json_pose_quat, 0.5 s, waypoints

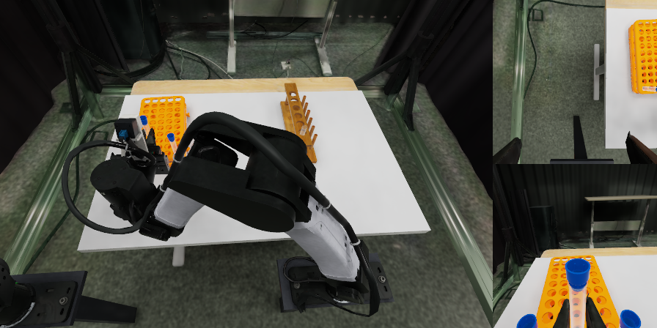R 308 82 128, 100 0 -2, 0 -100 -3, 12. L 271 353 295, 44 -2 -90, 1 -100 3, 92. Camera -68 -100 551, 56 -6 -83, -7 -100 3
{"right": {"position": [0.308, 0.082, 0.128], "rotation": [0.011, -0.713, 0.008, -0.701], "gripper": 0.012}, "left": {"position": [0.271, 0.353, 0.295], "rotation": [0.011, 0.974, 0.009, 0.225], "gripper": 0.092}}

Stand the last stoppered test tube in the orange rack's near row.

{"right": {"position": [0.307, 0.081, 0.098], "rotation": [0.000, -0.715, -0.003, -0.699], "gripper": 0.000}, "left": {"position": [0.271, 0.353, 0.296], "rotation": [0.011, 0.974, 0.008, 0.225]}}
